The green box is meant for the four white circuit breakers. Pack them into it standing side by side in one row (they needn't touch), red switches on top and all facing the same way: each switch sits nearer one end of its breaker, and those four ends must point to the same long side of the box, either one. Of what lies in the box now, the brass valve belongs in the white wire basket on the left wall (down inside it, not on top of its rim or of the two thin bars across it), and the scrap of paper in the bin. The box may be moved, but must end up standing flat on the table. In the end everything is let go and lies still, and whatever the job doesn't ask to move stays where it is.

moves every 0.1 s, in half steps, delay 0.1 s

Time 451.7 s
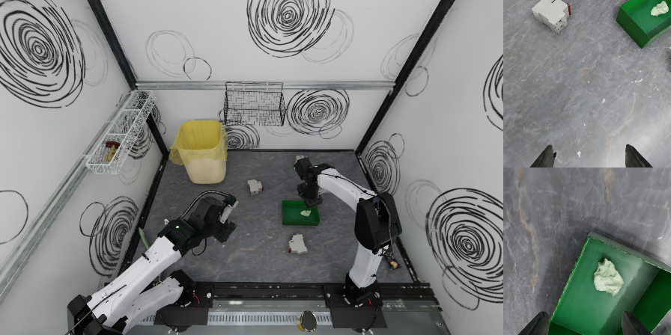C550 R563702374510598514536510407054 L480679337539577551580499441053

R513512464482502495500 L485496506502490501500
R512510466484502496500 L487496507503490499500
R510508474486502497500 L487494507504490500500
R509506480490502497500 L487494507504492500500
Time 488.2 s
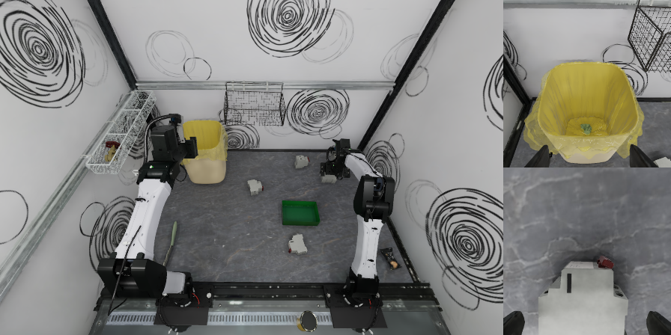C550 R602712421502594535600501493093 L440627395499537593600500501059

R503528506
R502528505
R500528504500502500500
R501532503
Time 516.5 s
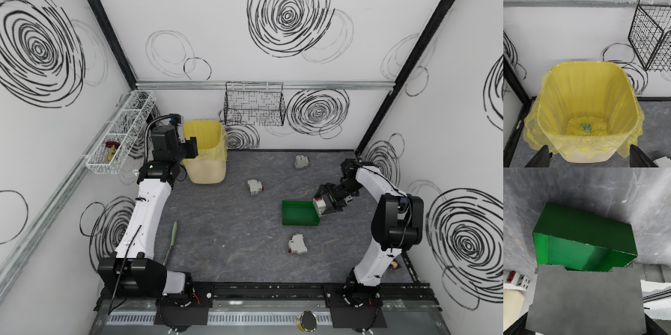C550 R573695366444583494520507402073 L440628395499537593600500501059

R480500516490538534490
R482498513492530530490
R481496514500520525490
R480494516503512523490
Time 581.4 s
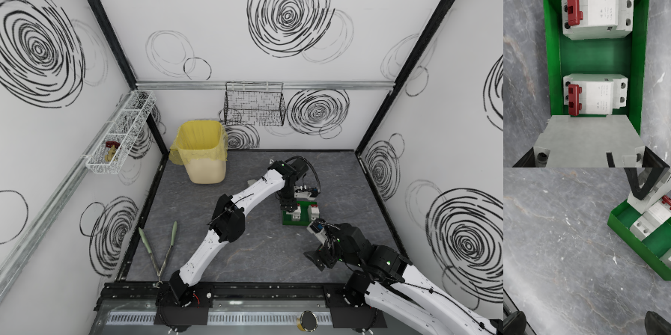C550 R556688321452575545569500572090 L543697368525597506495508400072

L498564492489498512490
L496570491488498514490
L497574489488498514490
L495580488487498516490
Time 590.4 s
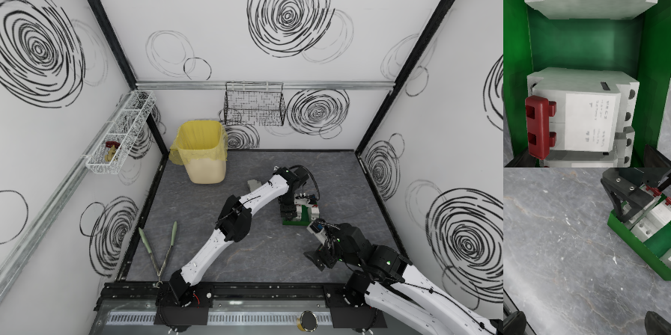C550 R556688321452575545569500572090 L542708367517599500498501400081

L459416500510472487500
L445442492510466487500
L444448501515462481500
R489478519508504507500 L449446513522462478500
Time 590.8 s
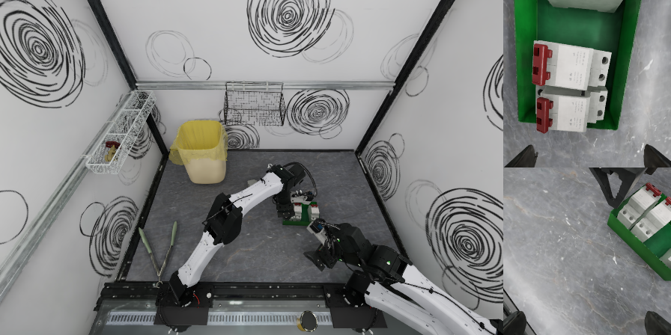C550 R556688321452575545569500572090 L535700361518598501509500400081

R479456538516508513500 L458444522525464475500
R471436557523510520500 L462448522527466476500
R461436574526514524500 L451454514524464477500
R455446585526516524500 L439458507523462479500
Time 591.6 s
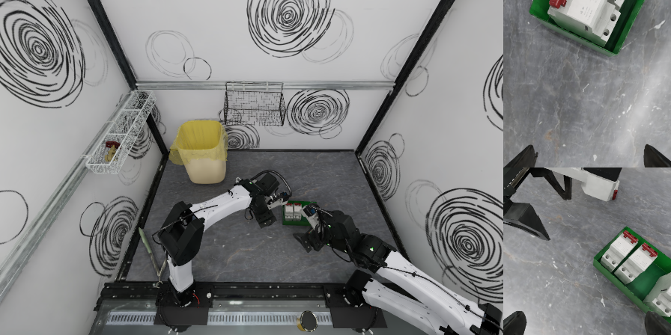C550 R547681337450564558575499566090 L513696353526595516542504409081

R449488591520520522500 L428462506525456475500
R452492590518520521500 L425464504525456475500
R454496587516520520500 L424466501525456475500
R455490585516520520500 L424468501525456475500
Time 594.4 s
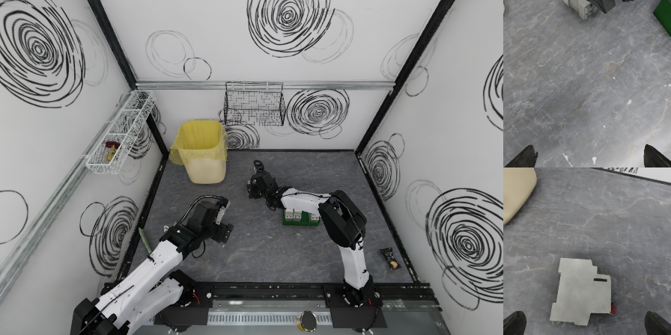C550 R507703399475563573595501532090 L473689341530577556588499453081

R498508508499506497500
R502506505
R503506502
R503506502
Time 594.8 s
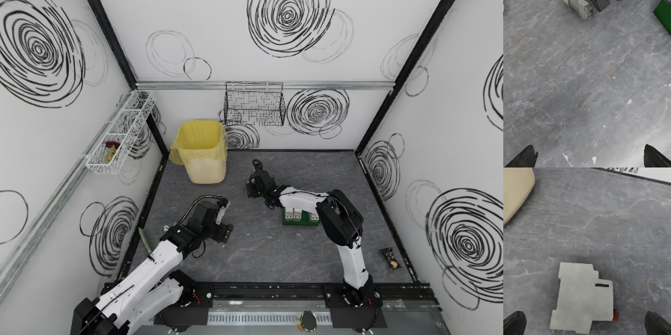C550 R507703400476564573595501531090 L473689341530577556588499453081

R503506502
R503506502
R502506501
hold
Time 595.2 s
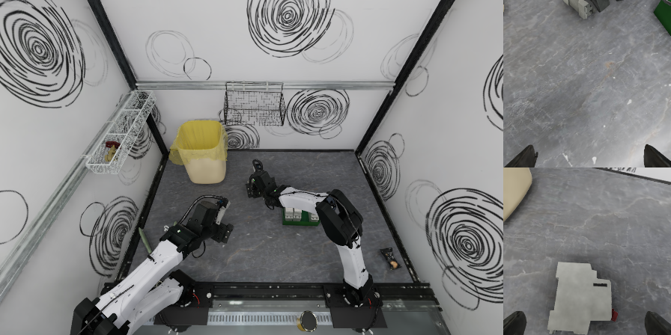C550 R507704400477564573595500530090 L473689341530577556588499453081

hold
R498496499
R498496499
hold
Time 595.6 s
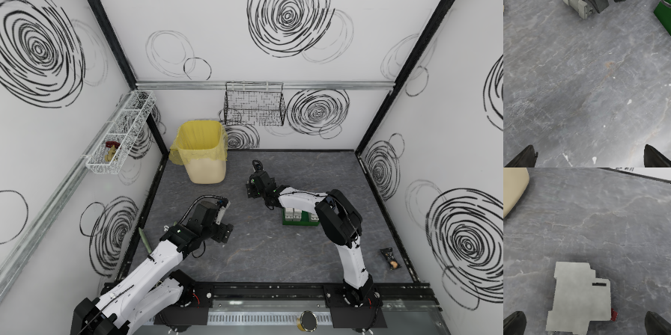C550 R507704400478564574596500529090 L473689341530577556588499453081

hold
R492518514499502502500
R487532527501504503500
R485540531
R492544527
R495530525502504501500
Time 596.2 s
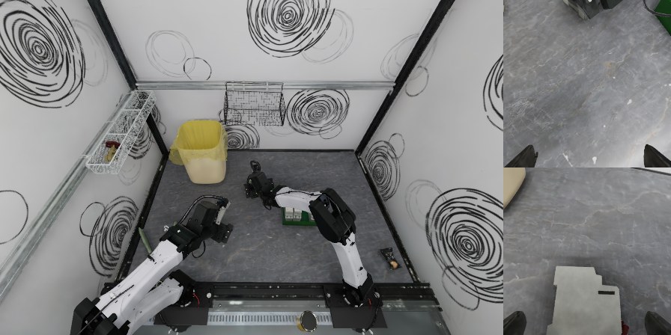C550 R505710402479565573596500528090 L473689341530577556588499453081

R492516527504504505500
R493506526506502506500
R495508522506502506500
R496506519504502505500
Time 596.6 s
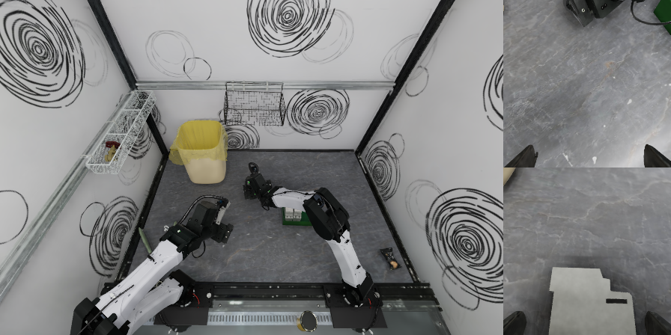C550 R504714404480566572596499528090 L473689341530577556588499453081

R496508519
R498506520
R500508521
R501506519
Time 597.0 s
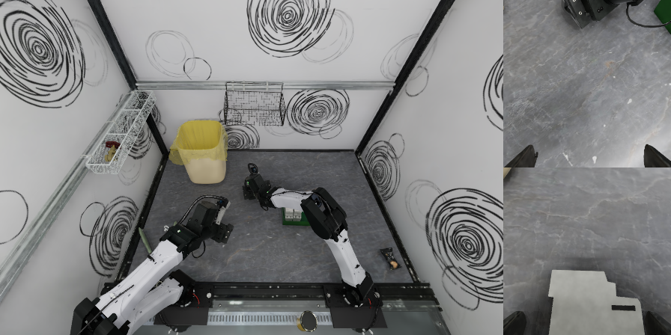C550 R503716405480566572596499528090 L473689341530577556588500453081

R502502517
R503498515
R503494515
R503494515
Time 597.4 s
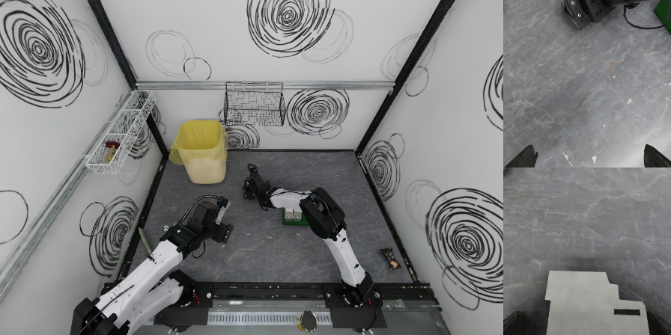C550 R503718406480566572596499527090 L473689341530577556588499453081

R502496513
R501498507
hold
hold
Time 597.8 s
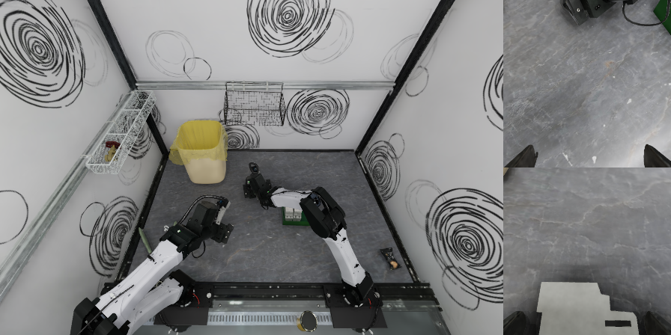C550 R503717408480564574596500526090 L473689341530577556588499453081

hold
R497502496
R499502497
R499502497
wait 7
R499502497498500499460
R499502497498500499460
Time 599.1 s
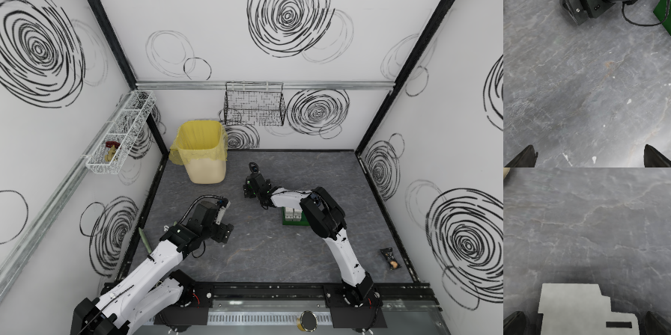C550 R503717408479564574596501526081 L473689341530577556588499453081

R500502500498500499460
R502502501499500497460
R502502501499500497460
R501502498499500497460
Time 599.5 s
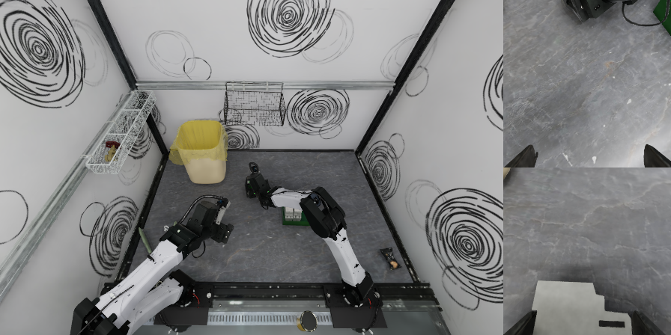C550 R503717408479564574596501527070 L473689341530577556588499453081

hold
hold
hold
hold
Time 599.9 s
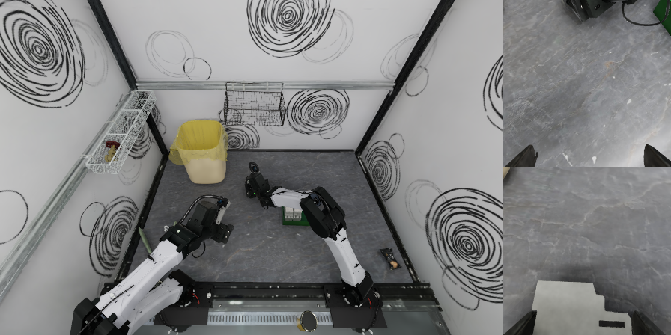C550 R503717408479564574596501527070 L473689341530577556588499453081

R516488495496512495490
R531476490490524492490
R531456494496538495490
R525436500502546501490
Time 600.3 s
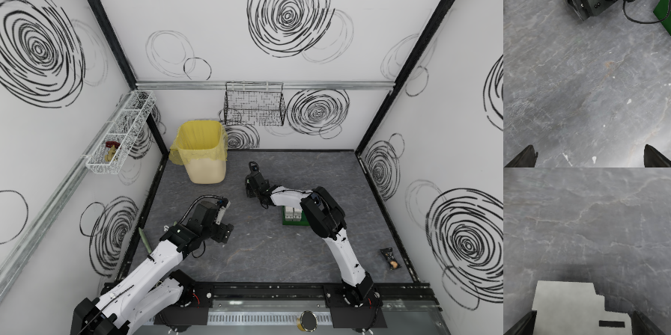C550 R505716407484567572597499523070 L473689341530577556588499453081

R506450506509544505490
R489466512516536509490
R491486511514528508490
R503506506510520503490
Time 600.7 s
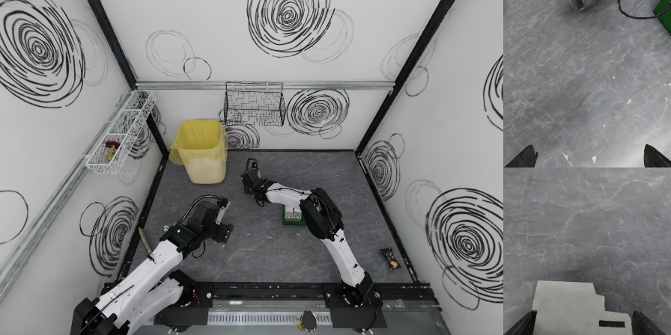C550 R504712407495567574600499507070 L473689341530577556588499453081

R510500508508514502490
R507486513511512504490
R502488513511508504490
R502492513511508504490
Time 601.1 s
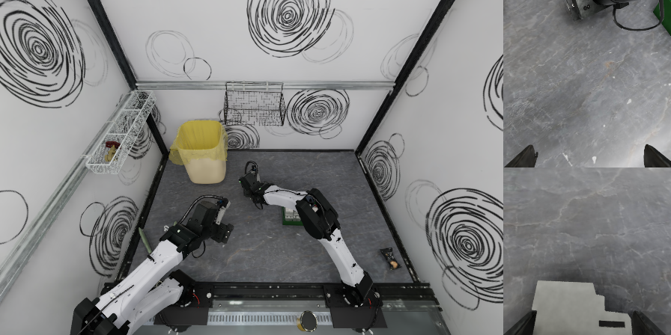C550 R505716407498568573600498504070 L473689341530577556588499453081

R502498513511506504490
R501502510510506503490
R502500508508506502490
R506500506506506501490
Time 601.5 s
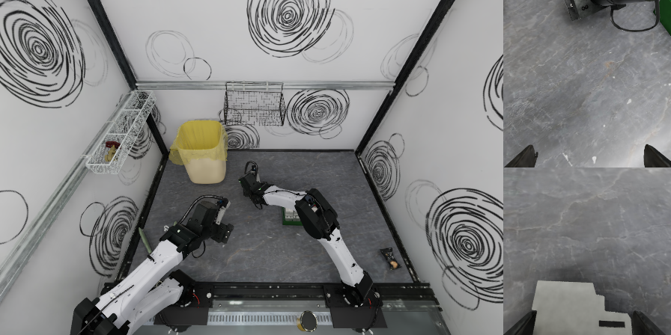C550 R504717408498567575600500503070 L473689341530577556588499453081

R507500504506506501490
R507500504506506501490
R507500504506506501490
R507500504506506501490
R506500501504504500490
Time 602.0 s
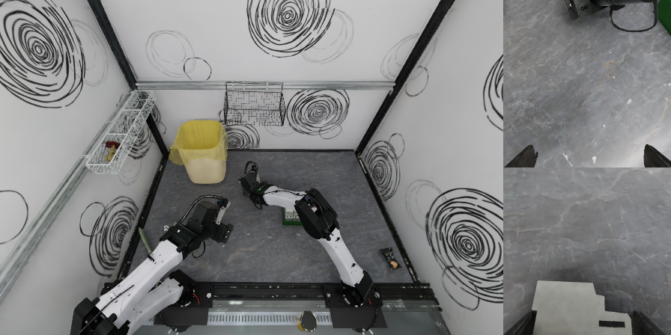C550 R504717408498566575600500503070 L473689341530577556588499453081

R506498501
R504498500
hold
hold
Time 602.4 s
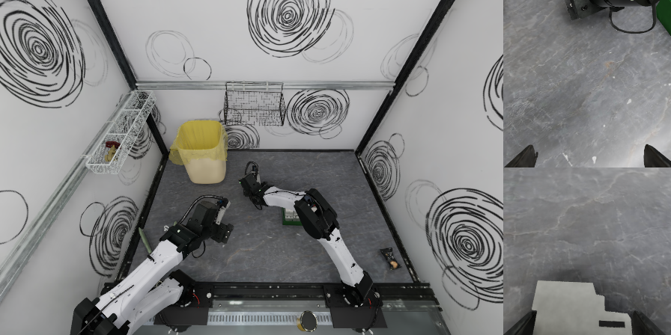C550 R504717408499564576600500501070 L473689341530577556588499453081

hold
R501498498500500500518
R501498498500500500518
R501498498500500500516
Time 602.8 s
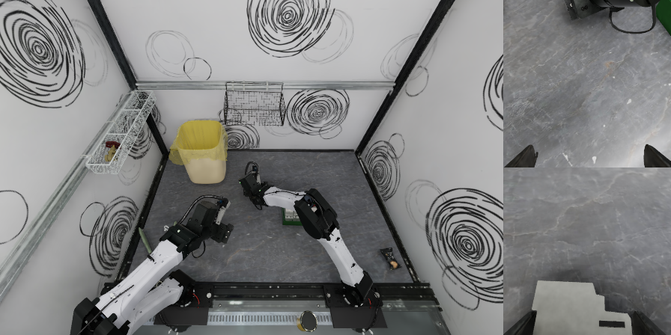C550 R505717408500564577600500501078 L473689341530577556588499453081

hold
R498496499
R496496500
R500476488496498500500
R501456478493496496500
R490436476489480499500
R473412478488464505500
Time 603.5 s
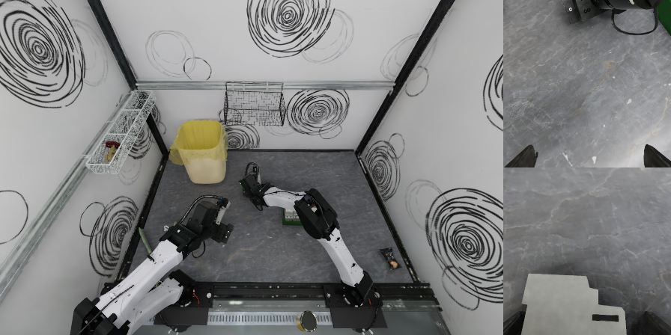C550 R506718407501566575600497501086 L473689341530577556588499453081

R472414484486452508500
R482434488483444509500
R495466488483440506500
R504486489482438504500
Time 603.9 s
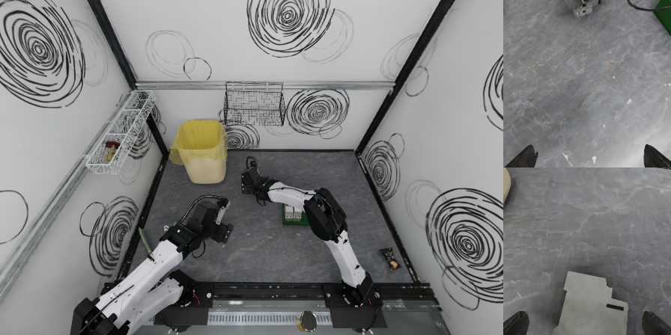C550 R503707405486569571598501519086 L473689341530577556588499453081

R498488487486434508500
R487474486490432513500
R480462487497430517500
R478452490502430522500
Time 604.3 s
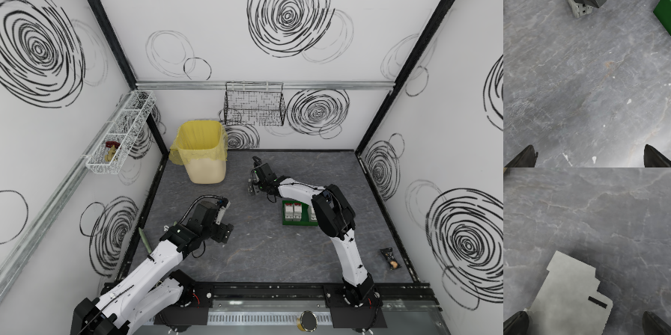C550 R508711405470577557591504542086 L473689341530577556588499453081

R481454489505430524500
R484456489509430525500
R484456487512430527500
R483454486516430529500
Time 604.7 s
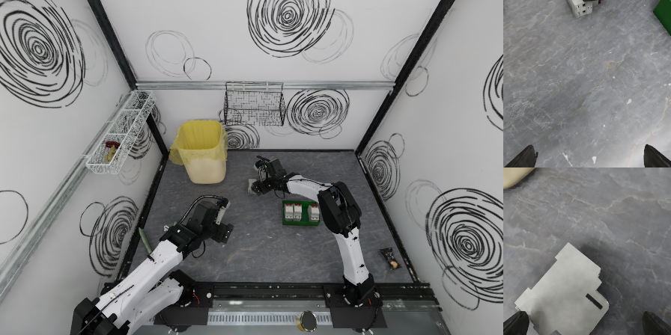C550 R510711405451575545576511564086 L473689341530577556588499453081

R482452488519430531500
R482458488521430532500
R483468486523432533500
R486480483523434533500
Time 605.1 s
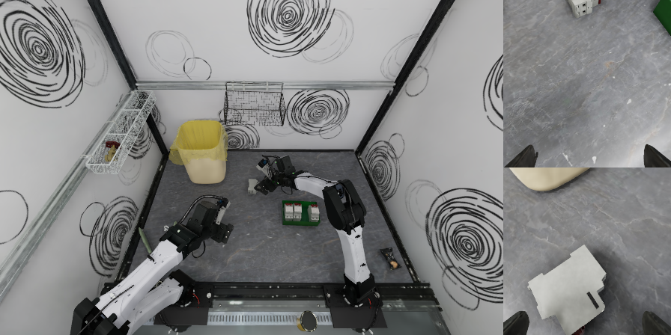C550 R511708405433566534555514582086 L473689341530577556588499453081

R484496484523434533500
R483508481521436532500
R480506482523438536500
R478494486527440538500
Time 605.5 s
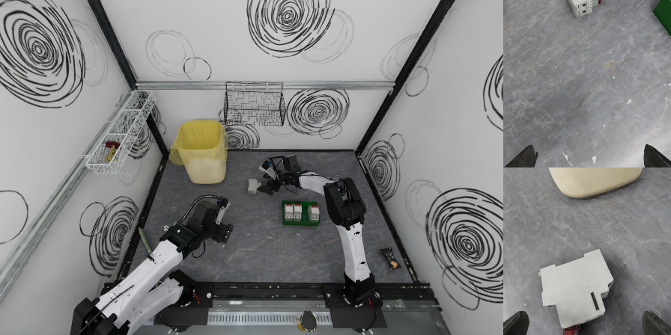C550 R511709405419555521532511594086 L473689341530577556588499453081

R479486493529446539500
R480486498530450540500
R477498496519462531500
R474508490511474522500
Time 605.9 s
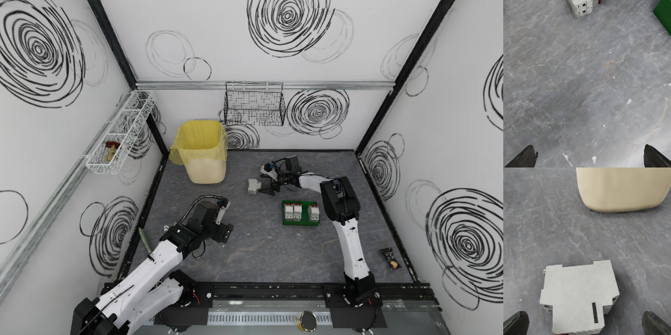C550 R510711406410542510512502599086 L473689341530577556588499453081

R473512487503482515500
R476510489500486512500
R476510489499486511500
R476512486497486510500
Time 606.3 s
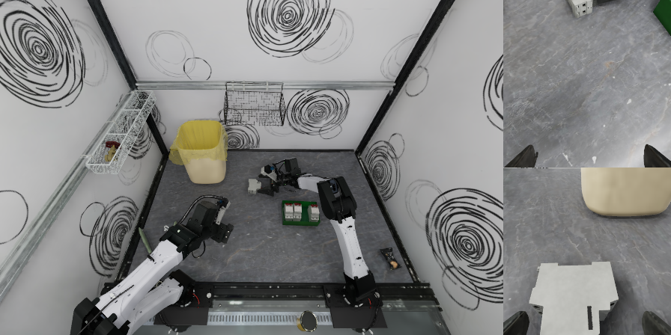C550 R508713407408538508508498600086 L473689341530577556588499453081

R478508486497488510500
R481506485495488509508
R480508487495488509508
R478512486495488509500
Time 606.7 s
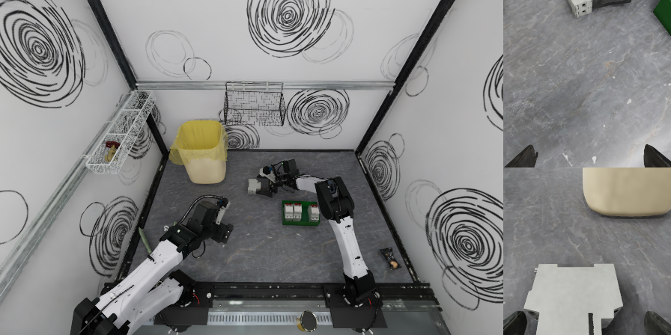C550 R507715407408538508507497600091 L473689341530577556588499453081

R481510485493488508500
R484506484493490508500
R487500486496490507500
R489498487496490507500
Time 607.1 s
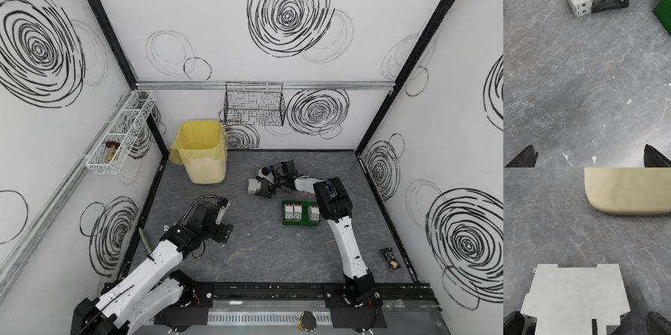C550 R505716407408537507507498600093 L473689341530577556588499453081

R491500488494490506500
R491500488494490506500
R492500486494490506500
R494504485494492503500
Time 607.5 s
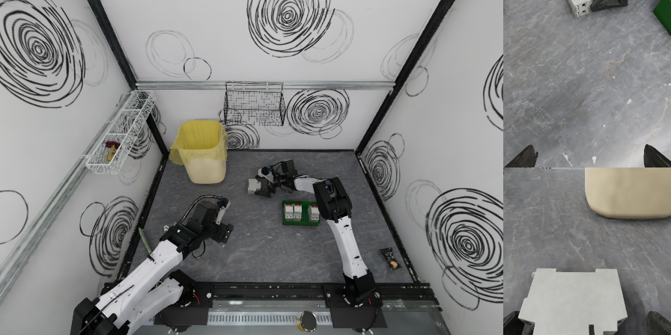C550 R504716407407536506505497600093 L473689341530577556588499453081

R498504487495494502500
R499504493
hold
hold
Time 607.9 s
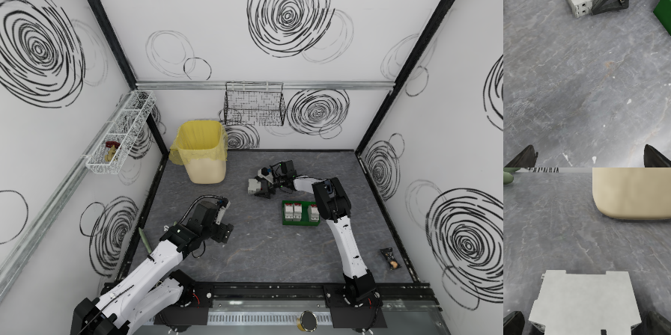C550 R504716405406535502502500600093 L473689341530577556588499453081

hold
hold
R498500503
R494500503
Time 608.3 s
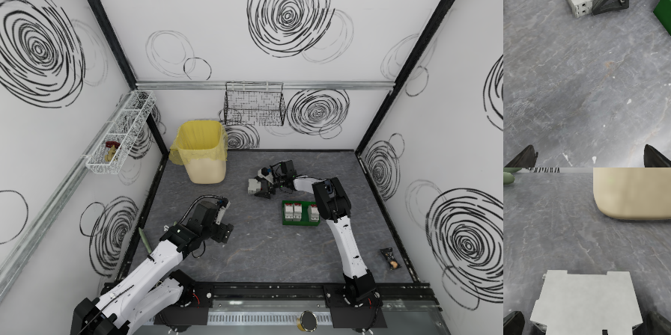C550 R504716405406535502502500600093 L473689341530577556588499453081

R495500504
R497500501
R497502501
hold
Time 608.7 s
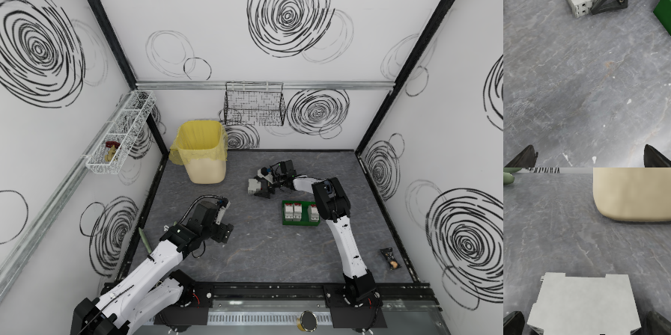C550 R503716405406534502502500600093 L473689341530577556588499453081

hold
R499502502500502500460
R499502502500502500460
R502502501500502500460
R501502503500502500460
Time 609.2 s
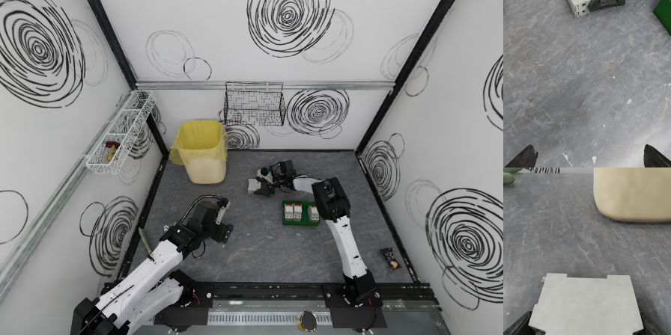C550 R503716405406534501501500600072 L473689341530577556588499453081

R501502503500502500460
R501502503500502500460
hold
hold
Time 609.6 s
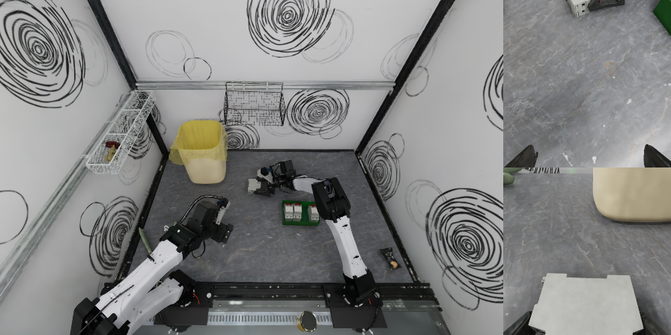C550 R503716405406534502502500600073 L473689341530577556588499453081

hold
hold
hold
R502480501489508499490
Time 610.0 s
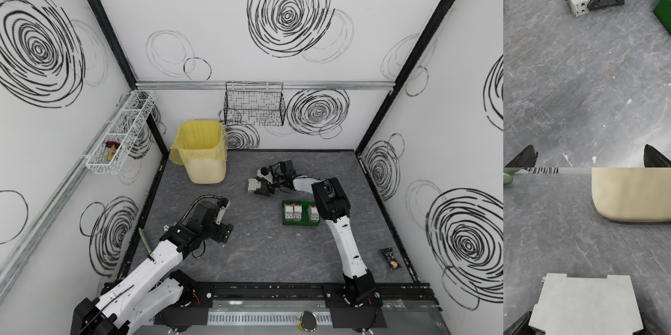C550 R503716406406534502502500600073 L473689341530577556588499453081

R503458504480514498490
R508442502468524496490
R511424497459532495490
R518412492455536498490
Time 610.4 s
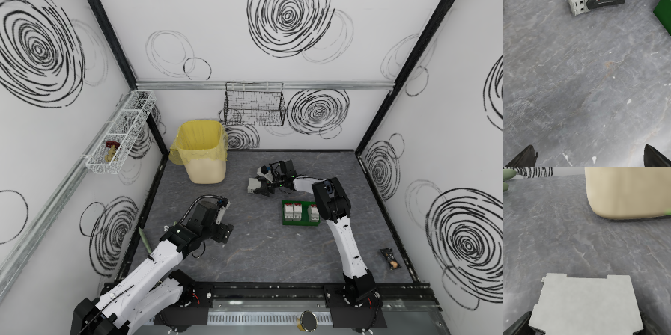C550 R503715405407535505508509599073 L473689341530577556588499453081

R523402492456538501490
R524394493459536504490
R526388494462536506490
R529384493465536510490
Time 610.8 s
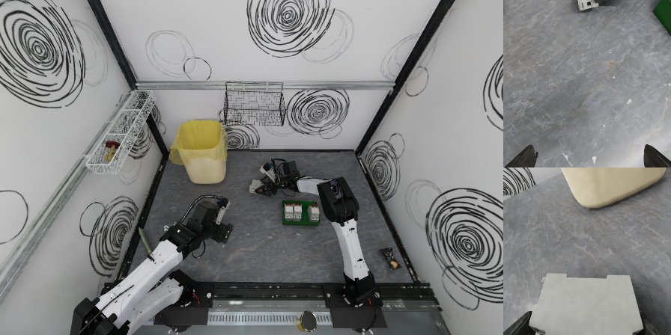C550 R507712402410542511527535590073 L473689341530577556588499453081

R533382491466536511490
R534388489468534512490
R535392490471534511490
R539400492469534510490
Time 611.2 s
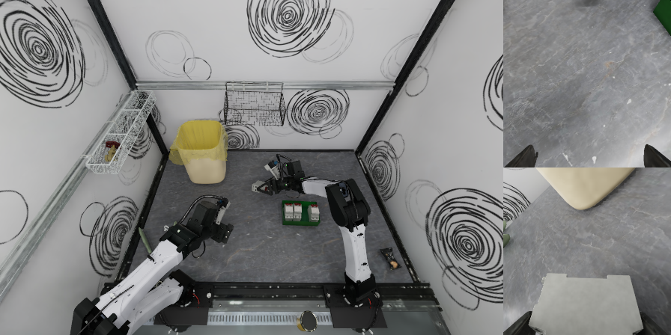C550 R511705397412545517542555573073 L473689341530577556588499453081

R540404490469534510490
R541408488469534510490
R543412485469534510490
R543414485470534509490
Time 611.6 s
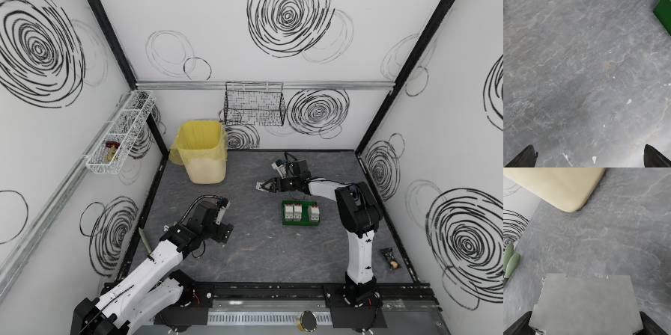C550 R517700394415548522552569550073 L473689341530577556588499453081

R543418485470532509490
R541420484468532508490
R542424482468532508490
R541428479467534507490
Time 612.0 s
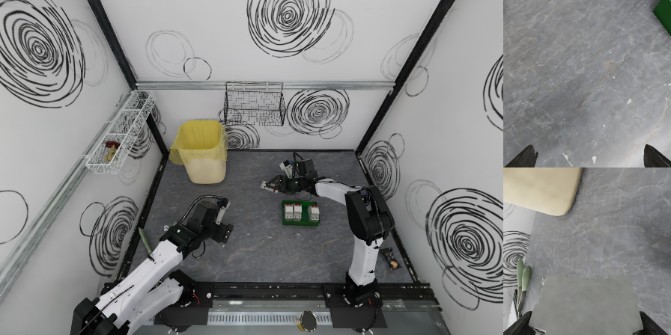C550 R523696391419553525558577524073 L473689341530577556588499453081

R542432478468534505490
R542434478468534505490
R543436476468534505490
R543440476468534505490
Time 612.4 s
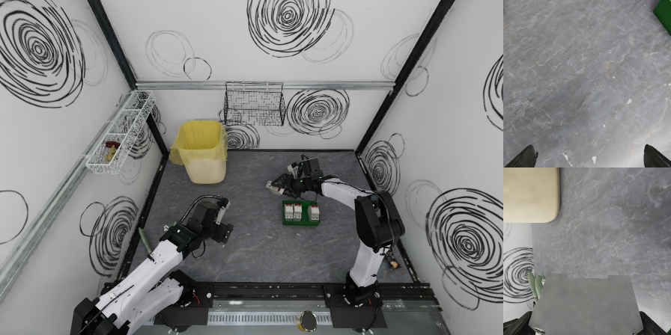C550 R529693387424559526561580497073 L473689341530577556588499453081

R544442474469534503490
R544444474467534502490
R542446473467534502490
R542446473468534500490
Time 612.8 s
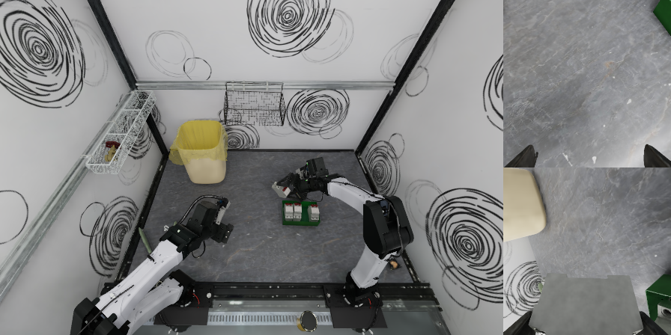C550 R535692383429566526558575469073 L473689341530577556588499453081

R541442475469534499490
R542438478470536500490
R542434482471536498490
R542434482471538498490
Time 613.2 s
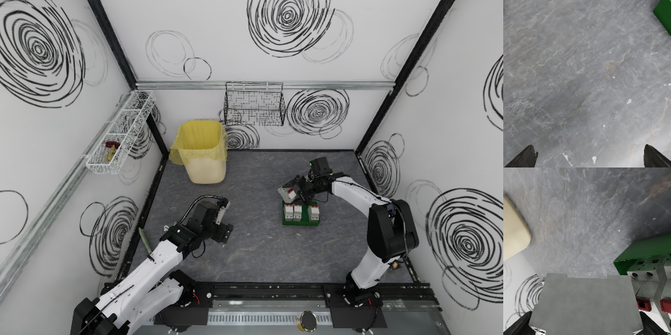C550 R541692378436574522553563443073 L473689341530577556588499453081

R542440478470538497490
R542444473471538495490
R544446474471538495490
R544448474472538493490
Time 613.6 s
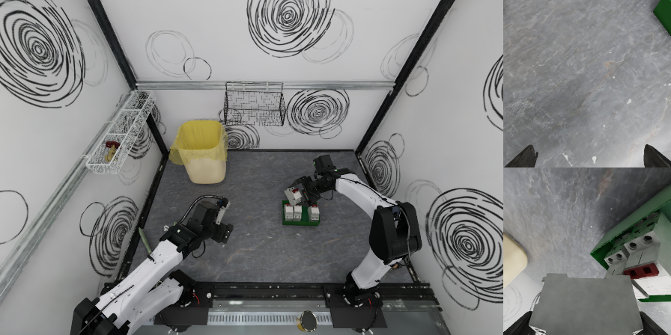C550 R547691375443580518542547423073 L473689341530577556588499453081

R543450476472540493490
R542456473471540491490
R542460473469540490490
R541464475472540489490
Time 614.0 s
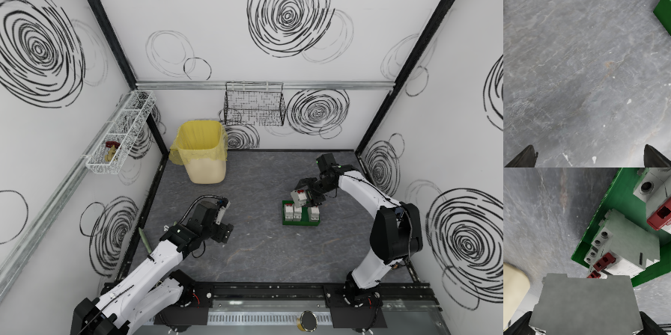C550 R553690372451586513528530409073 L473689341530577556588499453081

R540470477473538487490
R531476481480528491490
R526480482482526492490
R524484486483522493490
